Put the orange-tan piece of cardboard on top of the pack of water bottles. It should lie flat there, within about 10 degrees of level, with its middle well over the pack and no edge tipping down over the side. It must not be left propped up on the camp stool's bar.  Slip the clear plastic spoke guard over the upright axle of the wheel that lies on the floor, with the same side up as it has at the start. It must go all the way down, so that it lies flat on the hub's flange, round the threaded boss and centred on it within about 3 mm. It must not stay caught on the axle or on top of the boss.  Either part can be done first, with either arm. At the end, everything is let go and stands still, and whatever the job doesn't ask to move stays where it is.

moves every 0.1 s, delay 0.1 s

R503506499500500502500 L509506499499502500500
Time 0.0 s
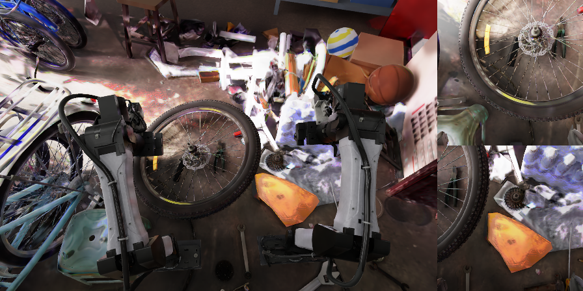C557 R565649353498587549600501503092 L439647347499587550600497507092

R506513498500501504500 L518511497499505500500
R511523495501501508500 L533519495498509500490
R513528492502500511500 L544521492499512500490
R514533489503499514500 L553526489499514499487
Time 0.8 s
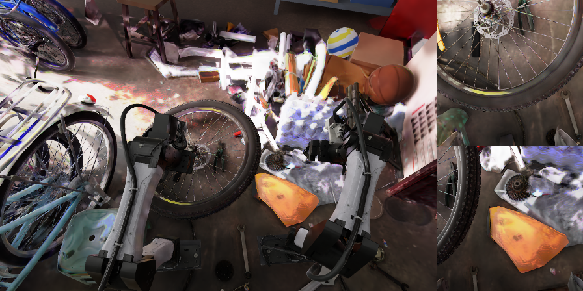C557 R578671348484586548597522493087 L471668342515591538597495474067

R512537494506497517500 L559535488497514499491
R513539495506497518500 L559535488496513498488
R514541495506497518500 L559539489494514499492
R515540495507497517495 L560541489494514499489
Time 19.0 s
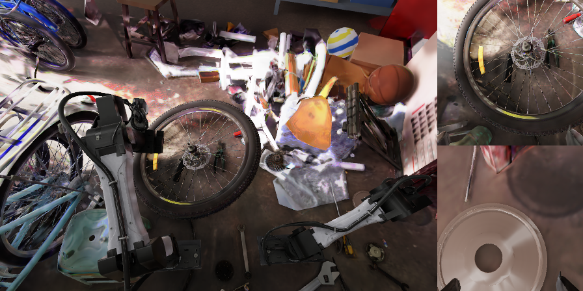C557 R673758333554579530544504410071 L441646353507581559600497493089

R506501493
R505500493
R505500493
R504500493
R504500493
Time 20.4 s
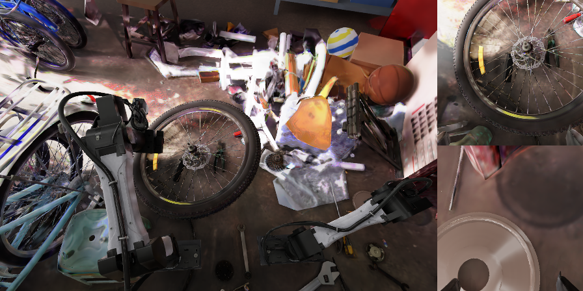C557 R677764332555578529543503410071 L441646353506581558600497493089

R501516500
R501516501
R497519499
R496514499500500502495
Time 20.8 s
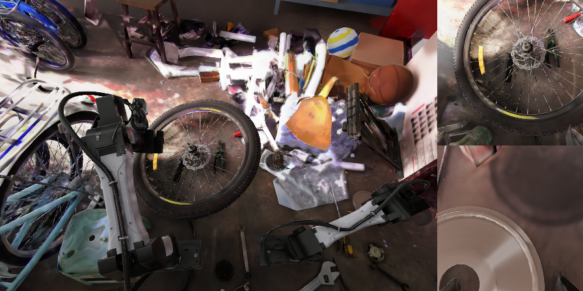C557 R678770332556578529543503410071 L441646353506581559600497493089

R498507499500500501495
R496505499500500502492
R495505499500500502492
R495505499500500502492
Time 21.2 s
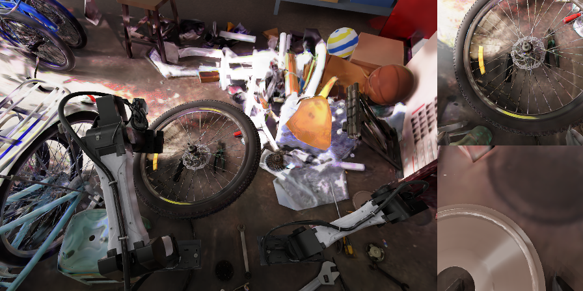C557 R678771331556578529543502410062 L441646353506581559600497493089

R495505499500500502492
R495505499500500502492
R495505500500500502492
R495505500500500502492
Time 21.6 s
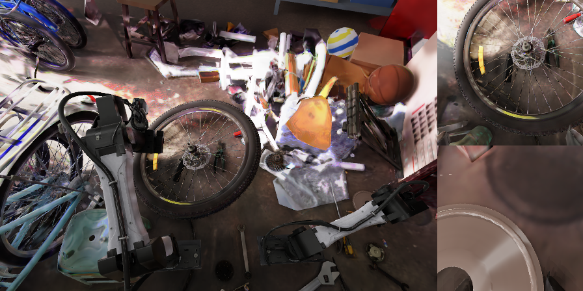C557 R678771331556578529543502410054 L441646353506581559600497493089

R495505500500500502495
R495505500499499502494
R495505500499499501495
R495505500499499501495
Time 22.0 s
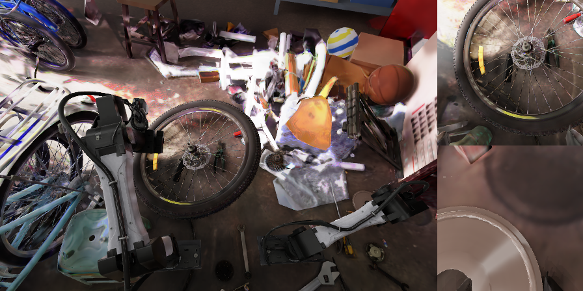C557 R678771331556577529542503409052 L441646353506581559600497493089

R499497501500499500506
R503490502501499498500
R509480504501499496500
R513470507502499494500
R518461508503499492500
R522452510504499490500
R521444510504499491500
R521438510504500491500
R520443509504500491500
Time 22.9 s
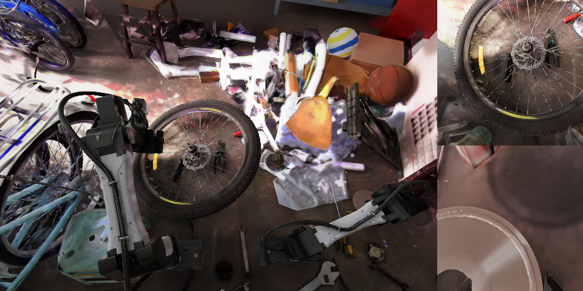C557 R679767332556577529543502410052 L441646353506581559600497493089

R519453508504500491500
R514463507504500493500
R512467506503501494500
R513467506504501493500
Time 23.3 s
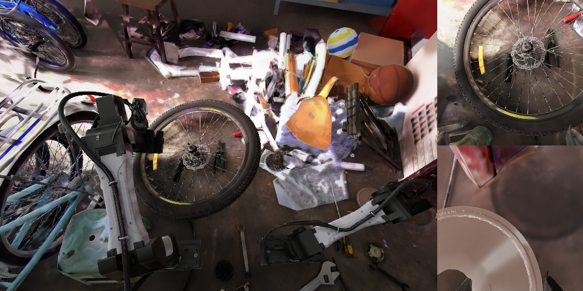C557 R681764332558576530543502410052 L441646353506581559600497493089

R514466506504501493500
R514468506503501493500
R513473506503501494500
R508484503502501496500
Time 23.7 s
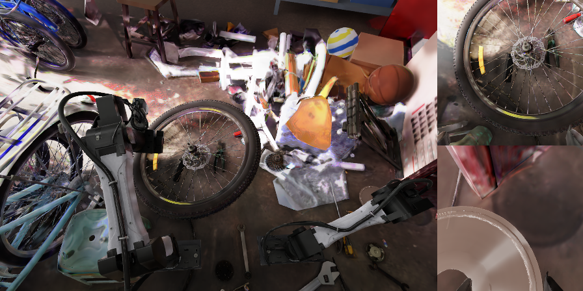C557 R683757333561573531543502410052 L441646353506581559600497493089

R503495500
hold
R499502499
hold
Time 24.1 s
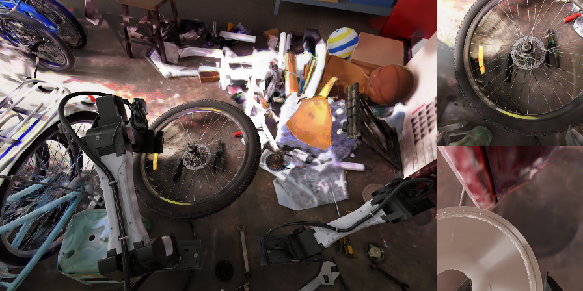C557 R684755334563572531543502410052 L441646353506581559600497493089

hold
R493496501500499501500
R486490504499497501500
R475478508499495500500
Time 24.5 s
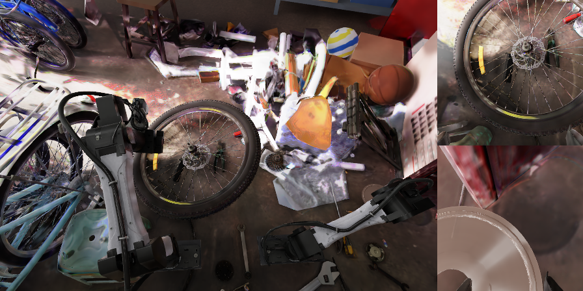C557 R683755333562572531543502410052 L441646353506581559600497493089

R468467514499493500500
R458460520498490500500
R453458521498489500500
R450459520497488500500
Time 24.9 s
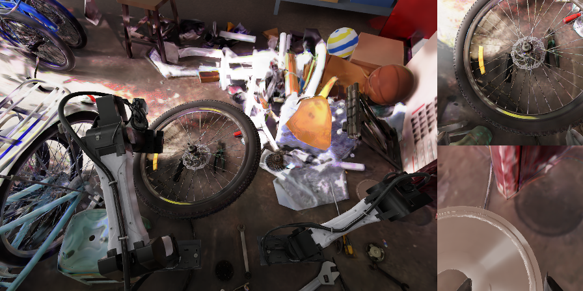C557 R671745337559573534548502412052 L441646353506581559600497493089

R450461519497488501500
R449462518497489501500
R449462518497489500500
R448463518497489500500
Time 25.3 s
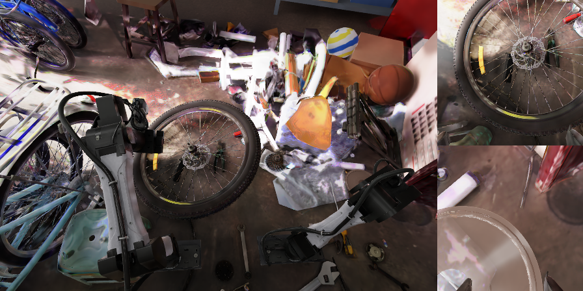C557 R654730343553575540558502419052 L441646353506581559600497493089

R448466517497489501500
R447469516497490501500
R445472517497491501500
R443477517497491501500
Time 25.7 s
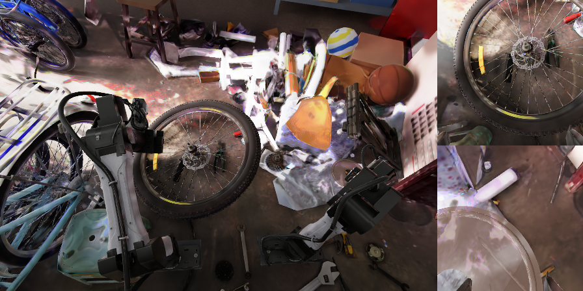C557 R636717350547576545569501427052 L441646353506581559600497493089

R443480516497492501500
R442484515497492501500
R441486515497491501500
R441490515497491500500
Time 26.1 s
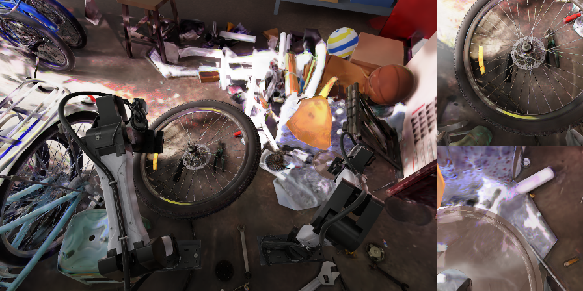C557 R615708358539577550578501437052 L441646353506581559600497493089

R441493515497490500500
R441498514496490500500
R441500514496490500500
R441501515497491499500
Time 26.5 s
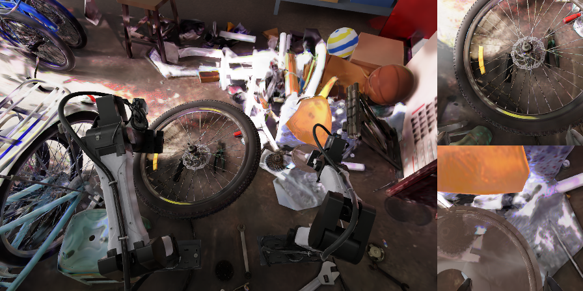C557 R593705364531578554587500451052 L441646353506581559600497493089

R441500516498491499500
R442500518499492498500
R443501520499492498500
R443502523498492498500
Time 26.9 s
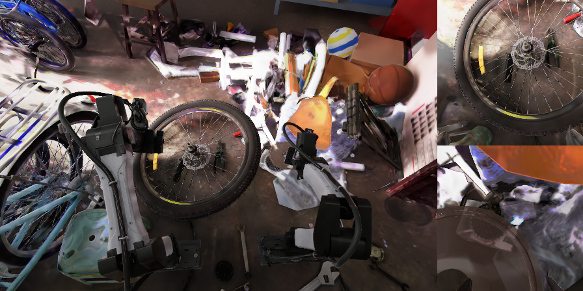C557 R568705370521579558594499467052 L441646353506581559600497493089

R443503523498492498500
R442503524499492498500
R441504523499492498500
R440504524499492498500
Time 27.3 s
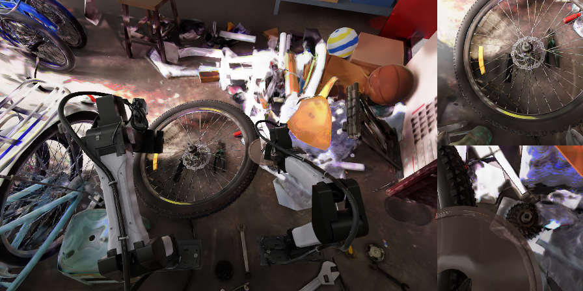C557 R547706377513579559598499480052 L441646353506581559600497493089

R440504524499491498500
R439505524499491498500
R439506523498490498500
R437507522498490497500
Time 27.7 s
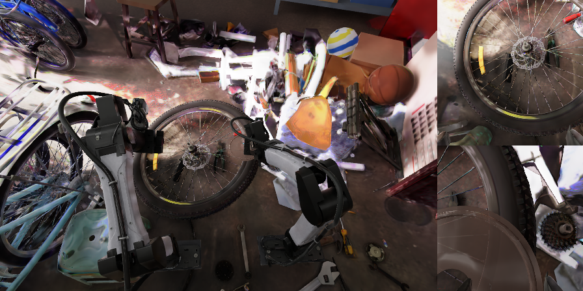C557 R529707384506580560600499491052 L441646353506581559600497493089

R437507523499489497500
R436508523499489497500
R436509522499489497500
R435510521498488497500
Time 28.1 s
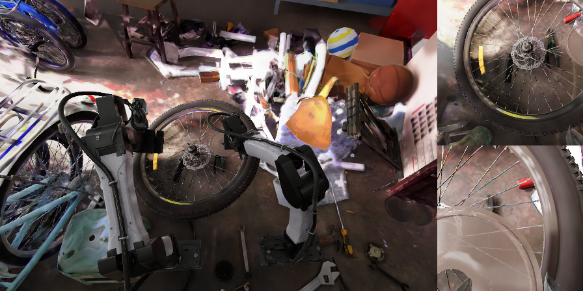C557 R505708392498580560600499506052 L441646353506581559600497493089

R434511521498487497500
R434514521499486497500
R433517519499485498500
R440523516498486497500
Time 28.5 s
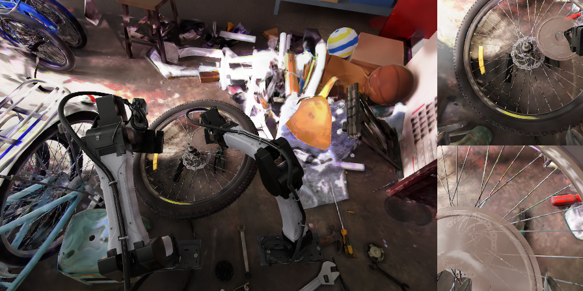C557 R484709400491580560598499518052 L441646353506581559600497493089

R447528514497488497500
R462533511498491497500
R473537508498494497500
R482534505498496497500
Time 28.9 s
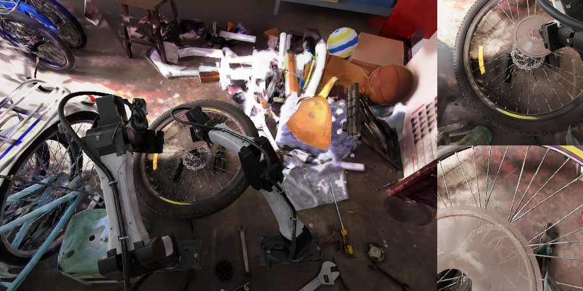C557 R472715405486581557597498526052 L441646353506581559600497493089

R484529505499497498500
R486521503500497498500
R487517502
R490514501
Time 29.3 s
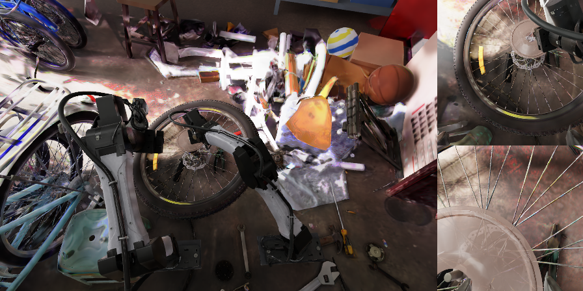C557 R470720406487581557597498526052 L441646353506581559600497493089

R492513501
R493513501
R493513501
R493514501
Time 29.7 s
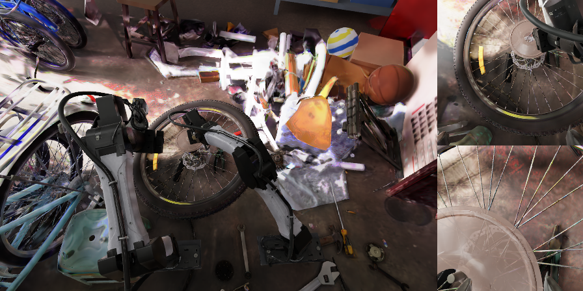C557 R469720406486581557596498527052 L441646353506581559600497493089

R495513499
R497508499
R499501501
R500497502
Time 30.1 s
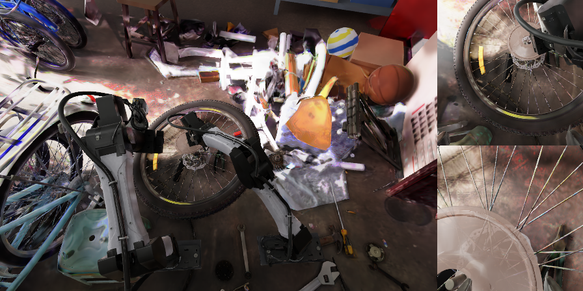C557 R467724406486582556596496529052 L441646353506581559600497493089

R501498502
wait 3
R502504501
R503509501
R504514501
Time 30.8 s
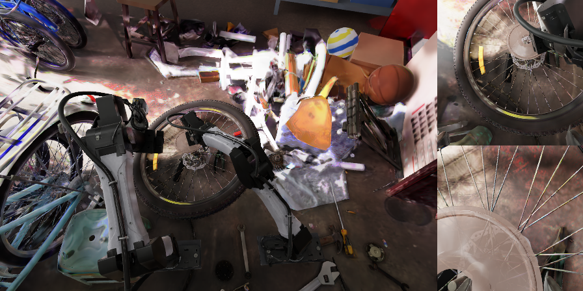C557 R467723407486581557596497529052 L441646353506581559600497493089

R507521499
R509527497497501498500
R511532495496501497500
R511532493496500497500
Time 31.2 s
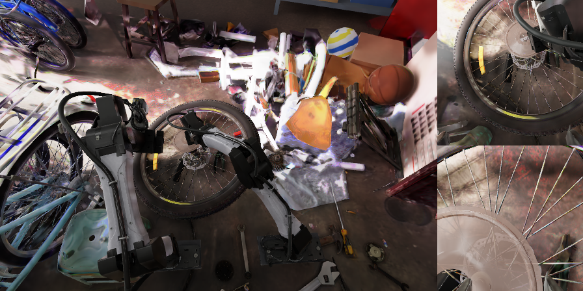C557 R466724408484579559596498529052 L441646353506581559600497493089

R511531493496500497500
R510525493496500497500
R509524494496500497500
R509523494496501498500
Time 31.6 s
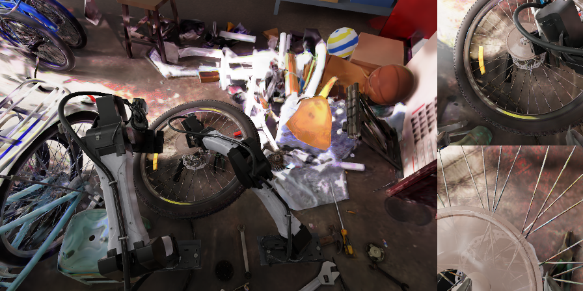C557 R466728408484579559596497529052 L441646353506581559600497493089

R509524494496501498500
R509525493496501497500
R509525493496500497500
R509525493496500498500
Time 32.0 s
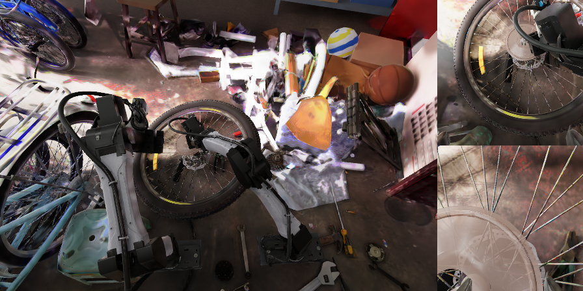C557 R466731408484579559596497529052 L441646353506581559600497493089

R509522494496500498500
R509519493496501498500
R509517494496501498500
R509516494497501498500
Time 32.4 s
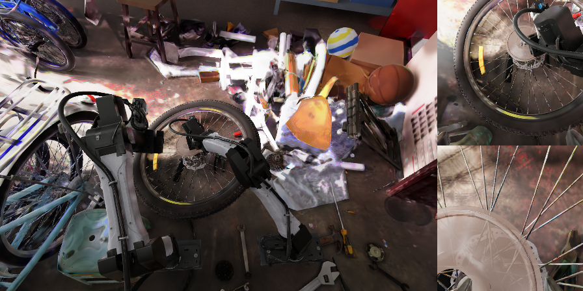C557 R466733407485580559596497529052 L441646353506581559600497493089

R509515494497500498500
R509516493496500498500
R507512495497500498500
R504506498
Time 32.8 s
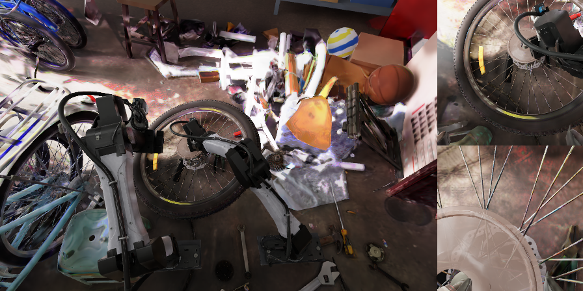C557 R467735406486581557596496529052 L441646353506581559600497493089

R504504499
R503503500
R502502500
hold
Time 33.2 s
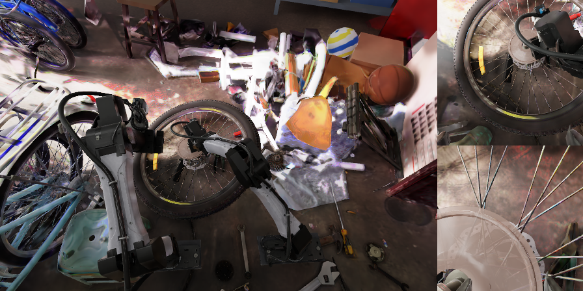C557 R468736406486581557596496529052 L441646353506581559600497493089

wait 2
R500503499
R500506499
R500507499
R500505499
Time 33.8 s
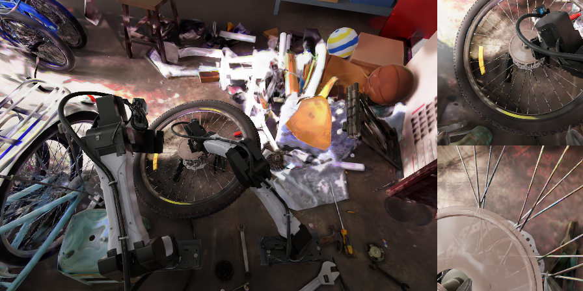C557 R469738405486582556596496529052 L441646353506581559600497493089

hold
R498498501
R498498501
R498498501
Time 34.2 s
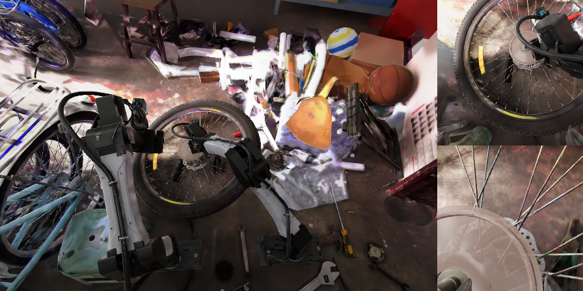C557 R469739405486582556596496529052 L441646353506581559600497493089

R498498501
R499498501
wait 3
R499499502
R499499502
R499499502
R499499502
R499499502
R499499502
R499499502
R499499502
R499498502
